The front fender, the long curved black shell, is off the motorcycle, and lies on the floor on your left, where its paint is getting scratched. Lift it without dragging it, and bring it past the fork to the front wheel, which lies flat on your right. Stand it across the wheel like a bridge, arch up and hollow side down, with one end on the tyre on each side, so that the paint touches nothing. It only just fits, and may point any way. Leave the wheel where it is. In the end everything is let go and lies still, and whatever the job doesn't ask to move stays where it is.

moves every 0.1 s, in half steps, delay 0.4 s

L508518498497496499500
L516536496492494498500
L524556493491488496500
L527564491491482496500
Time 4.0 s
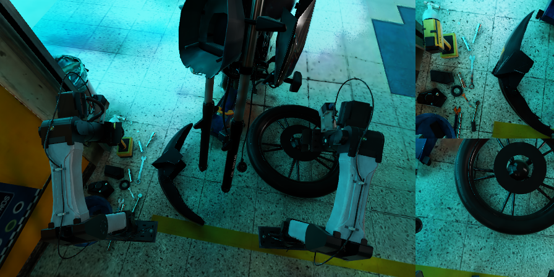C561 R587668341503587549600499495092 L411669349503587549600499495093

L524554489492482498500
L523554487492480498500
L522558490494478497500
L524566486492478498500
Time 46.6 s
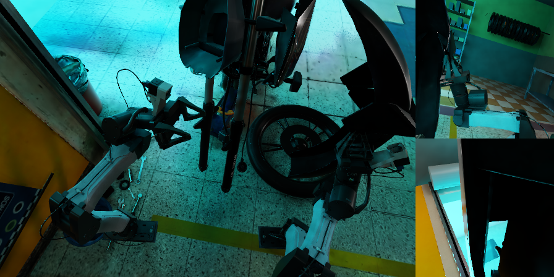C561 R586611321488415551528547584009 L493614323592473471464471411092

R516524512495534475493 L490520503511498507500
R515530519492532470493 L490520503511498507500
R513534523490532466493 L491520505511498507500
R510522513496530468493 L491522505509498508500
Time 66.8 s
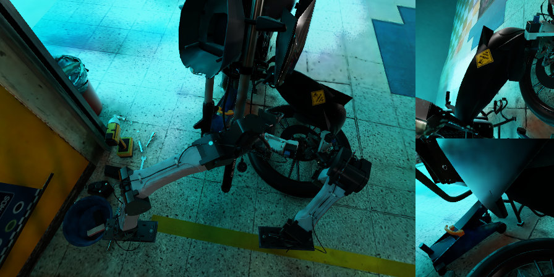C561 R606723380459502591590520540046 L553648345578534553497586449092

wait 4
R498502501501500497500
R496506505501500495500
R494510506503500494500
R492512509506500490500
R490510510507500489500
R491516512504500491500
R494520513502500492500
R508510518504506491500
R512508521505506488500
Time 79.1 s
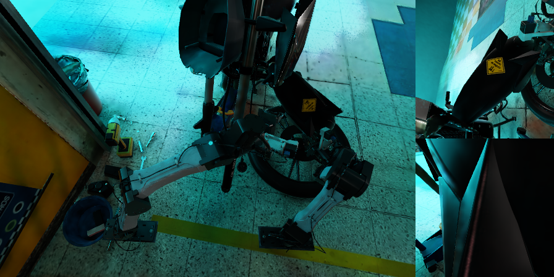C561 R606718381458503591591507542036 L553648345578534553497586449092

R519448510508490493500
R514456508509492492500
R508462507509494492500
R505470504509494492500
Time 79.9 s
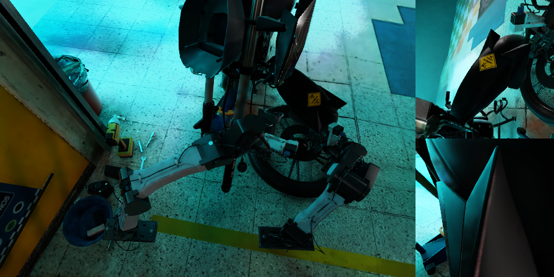C561 R610711382455502589589506545036 L553648345578534553497586449092

R506472506508496493500
R506472506508496493500
R506472506508496493500
R506472506509496492500
R506472506509496492500
R504472507508496493500
R506472506508496493500
R506472506508496493500
R506472506508496493500
R506472506509496492500
R506472506509496492500
R506472506508496493500
R506472506508496493500
R506472506508496493500
R504472507508496493500
R506472506508496493500
R506472506509496492500
R504472507509496492500
R509462508508494493500
R515454510506492494500
R519444512506490494500
R519440512508488493500
R518440511508488493500
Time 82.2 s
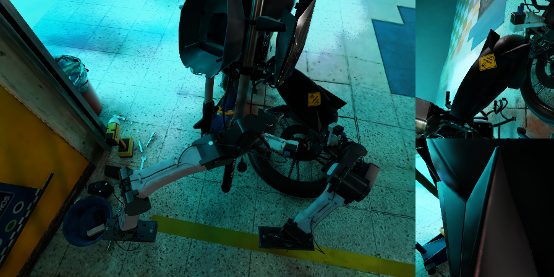C561 R610711382455502589589506545036 L553648345578534553497586449092

R517442509508488493500
R517442506506488494500
R519446505504488495500
R514464504504492495500
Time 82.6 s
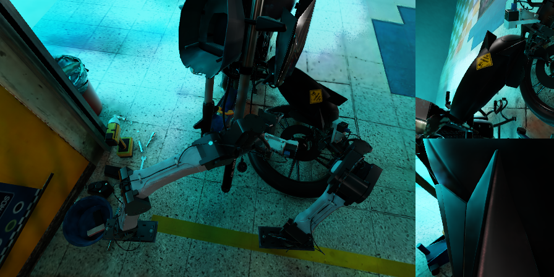C561 R613708383453503588588510547036 L553648345578534553497586449092

R507480501504492495500
R502500499500494500500
R504510500498496504500
R505512501496498505500
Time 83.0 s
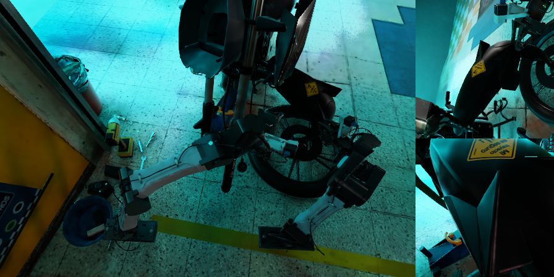C561 R615700385450503586586508550036 L553648345578534553497586449092

R505512501496498505500
R505512501496498505500
R505512501496498505500
R505512501496498505500
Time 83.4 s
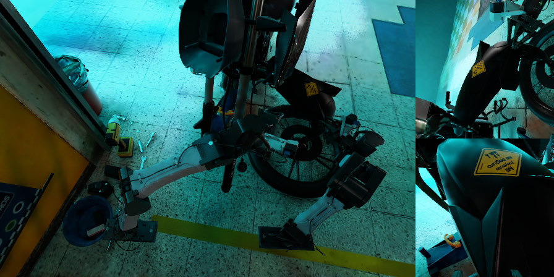C561 R615697384448502585585504552036 L553648345578534553497586449092

R506512503496498505500
R506512503496498505500
R506512503496498505500
R508512502496498505500
R508512502496498505500
R505514501496498505500
R507514501496500505500
R508516502496500505500
R508516502494500506500
R508516502494500506500
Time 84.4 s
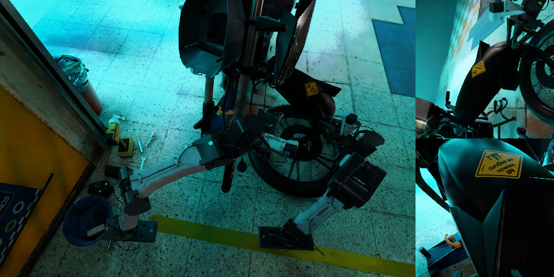C561 R615696384447501585585503553036 L553648345578534553497586449092

R508514502496500505500
R508514502496500505500
R508514502496500505500
R508514502496500505500
R508514502496500505500
R508514502496500505500
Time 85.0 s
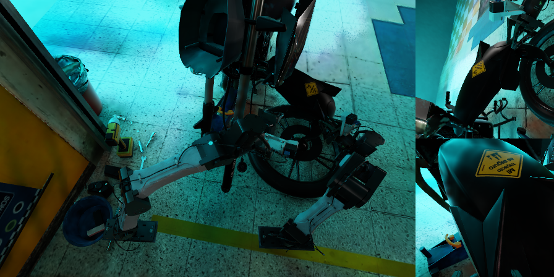C561 R615696384447501585585503553036 L553648345578534553497586449092

R517516486496502505500
R525520467495502503500
R529536458496512500500
R523550455497520495500
R510560469497526490500
R509560488497532486500
R512558500496536481500
R515560505494540481500
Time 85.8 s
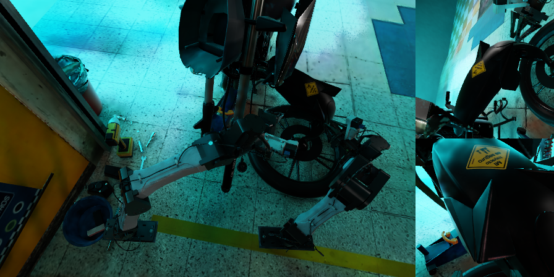C561 R620699380451502587587505549036 L553648345578534553497586449092

R513560506493540479511
R510560510493540479511
R512560509491540480517
R513564506489540481512
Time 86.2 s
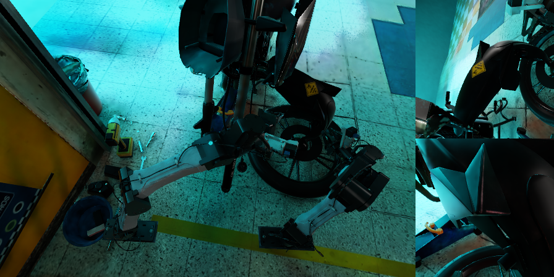C561 R622708377464506593593500536036 L553648345578534553497586449092

R514570504486540483517
R514576504487540485512
R515584503485542486517
R514592501483542487512
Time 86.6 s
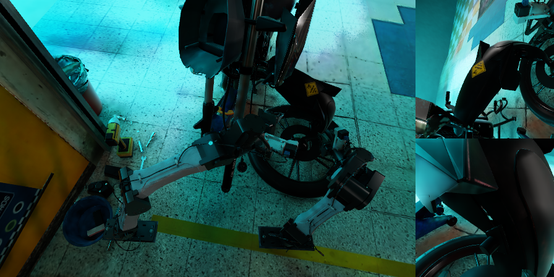C561 R623714379482511598598490519055 L553648345578534553497586449092

R513588499484540488517
R512578498487538489512
R511570496489532493505
R508564493490528494500
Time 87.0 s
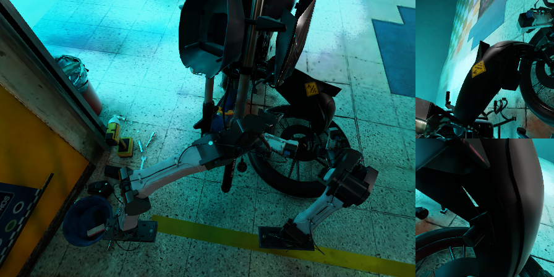C561 R625719381501513599598479501078 L553648345578534553497586449092

R505560493491524496500
R501560495493522495500
R499558494492520498500
R497556495492518498500
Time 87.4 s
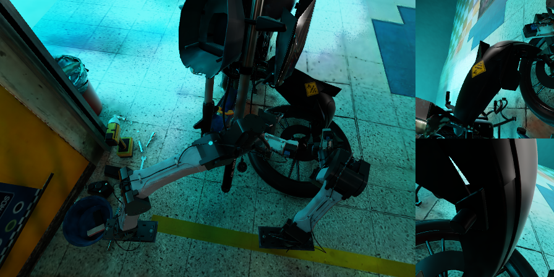C561 R627725383518512598595471486092 L553648345578534553497586449092

R497550495496518498500
R496544493495514499500
R498542492491510500500
R498532492494506501500
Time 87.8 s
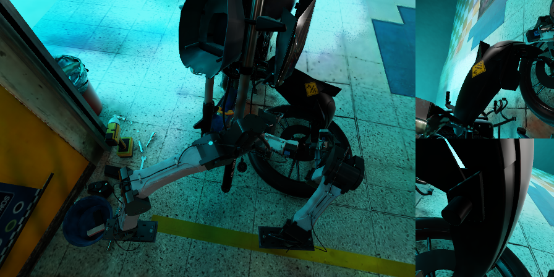C561 R628729384527510596592468477092 L553648345578534553497586449092

R496530493494504501500
R494532494492504502500
R493530495492502502500
R493530495492502502500
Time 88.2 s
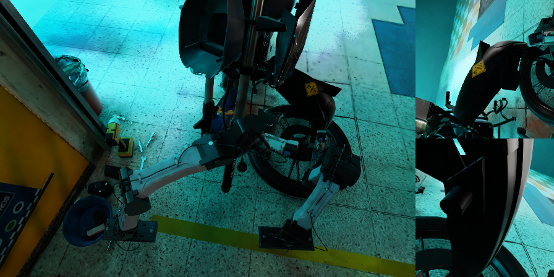C561 R629731384532508594590466472092 L553648345578534553497586449092

R493530495492502502500
R491530496492502502500
R493530495492502502500
R491530496492502502500
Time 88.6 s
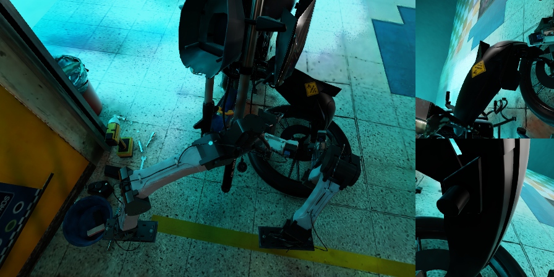C561 R629731384534508594589466471092 L553648345578534553497586449092

R491530496492502502500
R491530496492502502500
R491530496492500502500
R491530496492500502500
R490530494492500502500
R490530494492500502500
R491530496492500502500
R491530496493500504500
R490530494493500504500
R490530494492500502500
R491530496492500502500
R490530494492500502500
R490530494492500502500
R490530494493500504500
R491532512497498506500
R493536527501496511500
R493536545505494513500
R493532548506494515500
R489528534503494514500
R491526528502494512500
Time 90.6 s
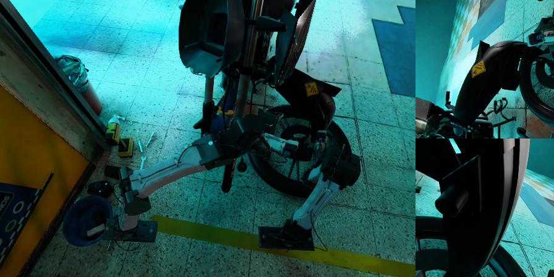C561 R630731385534508594589466471092 L553648345578534553497586449092

R491530528501494511500
R492532530503494510500
R488534523500494509500
R488532519499494507500
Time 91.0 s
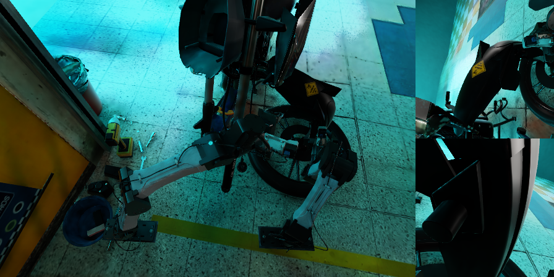C561 R631732391532503595591470470092 L553648345578534553497586449092

R489528518499494507500
R489526518501494506500
R489528518499494507500
R489530518499494505500
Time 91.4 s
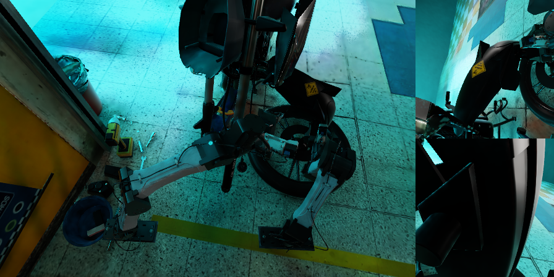C561 R632732396531501595592473470092 L553648345578534553497586449092

R487528514499496505500
R486532508497496506500
R484534504495496507500
R486532503496496505500
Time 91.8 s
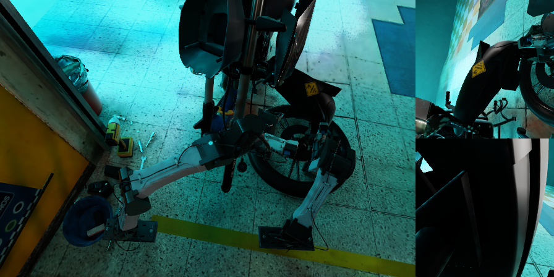C561 R633731398530498596592474471092 L553648345578534553497586449092

R486532503496498505500
R486532503496498505500
R485532502496498505500
R485530502496498505500
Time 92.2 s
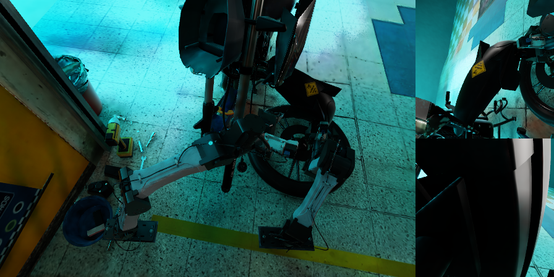C561 R633731399529497596592474471092 L553648345578534553497586449092

R487530501496498505500
R488530502496498505500
R488530502496498505500
R487530501496498505500
R487530501494498506500
R487530501494498506500
R487530501496498505500
R487530501496498505500
R487530501494498506500
R487530501494498506500
R487530501496498505500
R487530501496498505500
R487530501494498506500
R487530501494498506500
R487530501496498505500
R487530501496498505500
R487530501494498506500
R487530501494498506500
R492530502496496505500
R499528503498492504500
R506528503499490503500
R509530500498488504500
R508530502498492504500
R503528510500494504500
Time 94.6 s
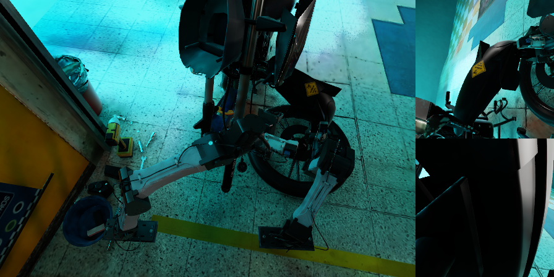C561 R633731400528496596592474472092 L553648345578534553497586449092

R498528513500496504500
R500530512499496505500
R500528512500496504500
R500528512
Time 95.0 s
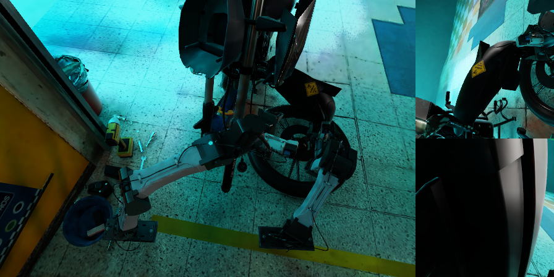C561 R635730401524494597593474475092 L553648345578534553497586449092

R499530505499500505500
R498530501497500506500
R497530499496500505500
R497530499496500505500
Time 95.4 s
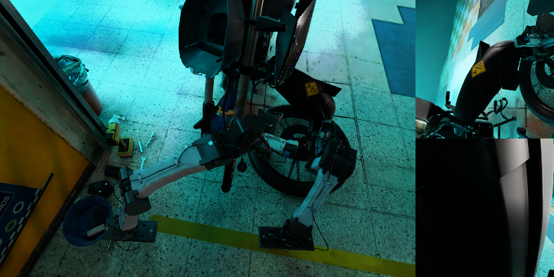C561 R635730404522491597594474477092 L553648345578534553497586449092

R497530499496500505500
R497530499496500505500
R497530499496500505500
R497530499496500505500
R496528498496500505500
R496516498
R499506498
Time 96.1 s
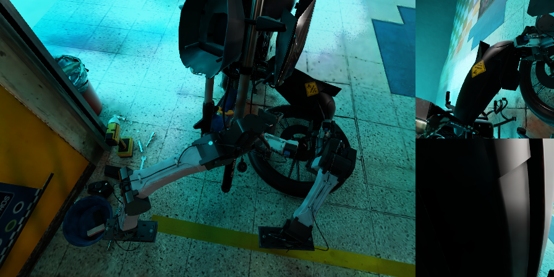C561 R636730404521491597594474477092 L553648345578534553497586449092

hold
hold
R497504499
hold
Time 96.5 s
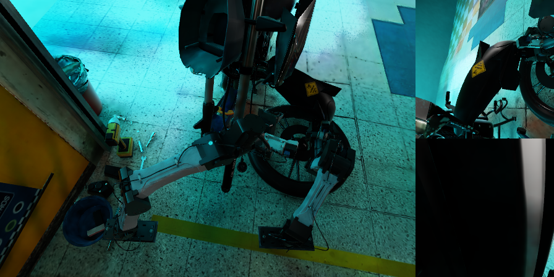C561 R635733404522493597594475477092 L553648345578534553497586449092

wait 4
R499498503
R499492507503500498500
R501486511
R502482515505498497500
R500480516505498497500
R498482517505498497500
R496484516506498499500
R495484519506498499500
R493486516
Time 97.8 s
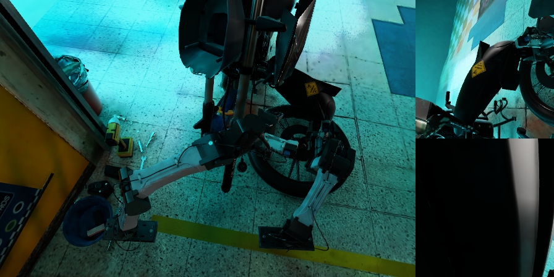C561 R636732405521491597594475477092 L553648345578534553497586449092

R493488511
R492494507
R492494507
R492494507
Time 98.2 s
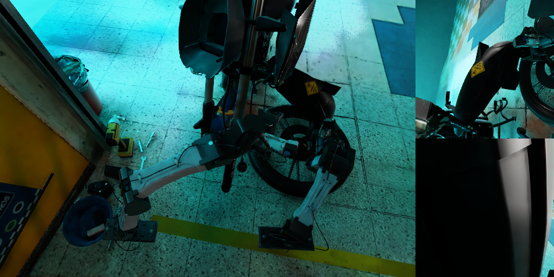C561 R637730407521488597594475477092 L553648345578534553497586449092

R492494507
R492494507
R494494506
R496496505
R499496503
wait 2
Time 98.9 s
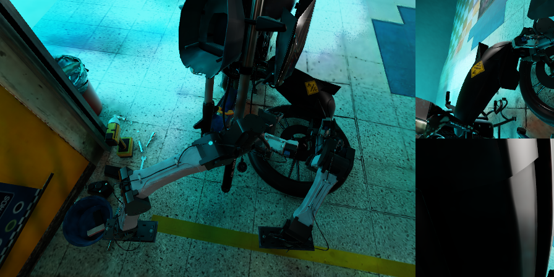C561 R636729408520487597594475477092 L553648345578534553497586449092

hold
R501496502501498502500
R503494501503496505500
R502494499502494508500
R499496498503492510500
R501496497503492510500
R502496496503490510500
R502498496502492508500
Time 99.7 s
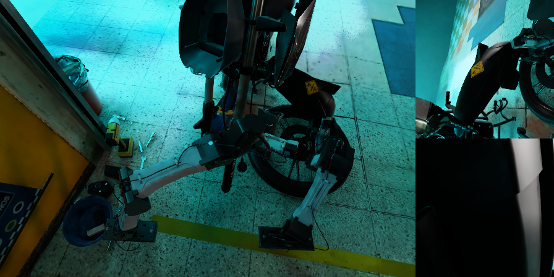C561 R636728408520486597594476477092 L553648345578534553497586449092

R502500496501494506500
R506502494
R506502494
R508502493
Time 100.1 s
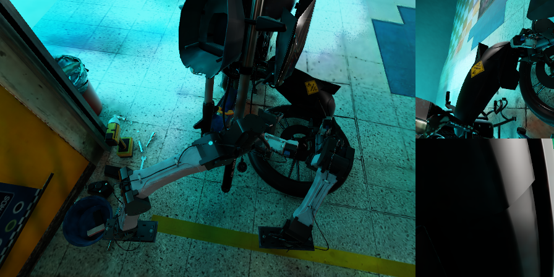C561 R635728409517485597596481480092 L553648345578534553497586449092

R508502493
R508502493
R509502495
R509502495
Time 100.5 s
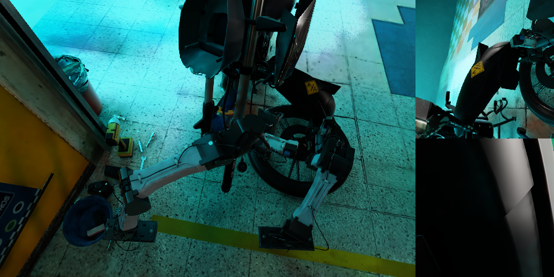C561 R634727409516485598597483482092 L553648345578534553497586449092

R509502495
R509502495
R508502493
R506502494
hold
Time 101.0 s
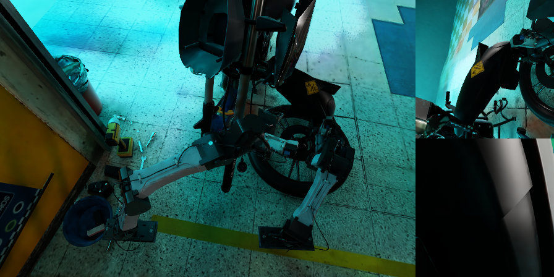C561 R634727409516485598597483482092 L553648345578534553497586449092

hold
hold
R499504503
R501504506
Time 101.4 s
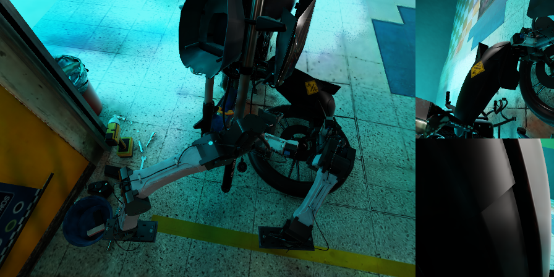C561 R635727408516485598597483482092 L553648345578534553497586449092

R503502510
R503502514
R501504511
R499508507
R499510505
R499508505
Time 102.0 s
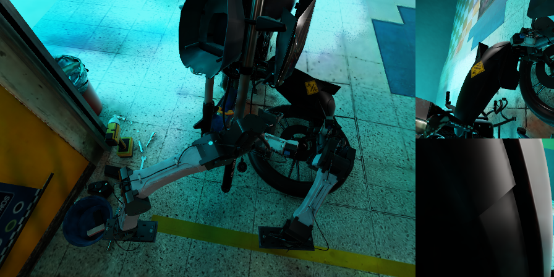C561 R635727409515484598597482482092 L553648345578534553497586449092

R499508505
R499508505
R499508505
R499508505
R498508504
R498508504
R498508501
R498506501
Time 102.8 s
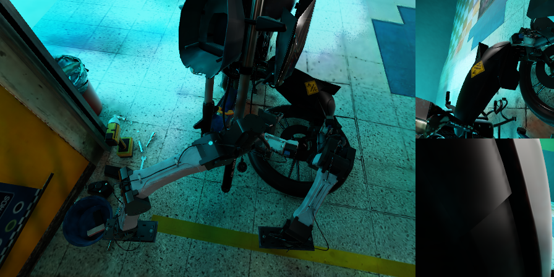C561 R636727410515484597597482482092 L553648345578534553497586449092

R498506501
R498506501
R498506501
R498506501
R500506500
R500506500
R500506500
R500504500
R500504500
R500504500
R500504500
R500504500
R500504500
R498504501499500498460
R498504501501500497460
R502502499500504488460
R502502499499502489460
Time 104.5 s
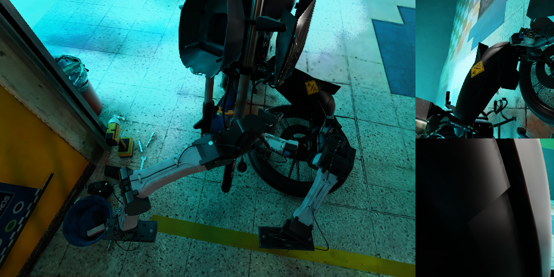C561 R636727410515485598597483482092 L553648345578534553497586449092

R501504497500502491460
R501502497500502491460
R501502497500500491490
R501502497500500491490
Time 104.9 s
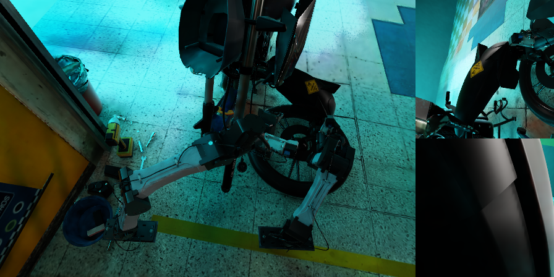C561 R636727411516485598598487482080 L553648345578534553497586449092

R501502497500500491490
R499502498500500491490
R501502497500500491490
R499504498500500491490
R501502497500500491490
R501502497500500491490
R499502498500500491490
R499502498500500491490
R498502497500500491490
R498502497500500491490
R501502497500500491490
R498504497498500492490
R500504496500500491490
R498504497500500491490
R498504497498500492490
R498504497498500492490
R498504497500500491490
R500502496500500491490
R500502496498500492490
R498504497498500492490
R498504497500500491490
R498502497500500491490
R498504497498500492490
R503478498504500495490
R508452498512500498490
R514430497517500502490
R519408496522500506490
R525392495525500507490
R529376495527500510490
R535364494528500512490
R540356493529502514490
R534360495529500514490
R529364495528500516460
R526366497528500516460
R521370497528500516460
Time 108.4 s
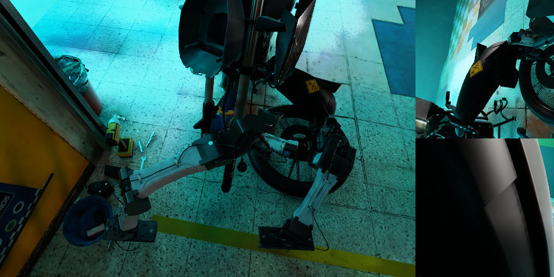C561 R637726411516484598597486482078 L553648345578534553497586449092

R520374498528500516460
R519374496529500515490
R520374495529500515490
R520374495529500515490
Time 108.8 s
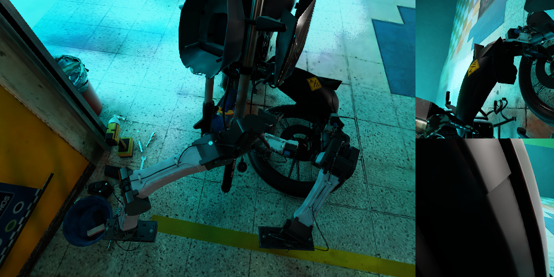C561 R639723410516485597597486482075 L553648345578534553497586449092

R520374495529502515490
R520374495529502515490
R520374495529502515490
R520374495529502515490
R520374495529502515490
R517380497528500516490
R509398500525498516460
R495430503519492512460
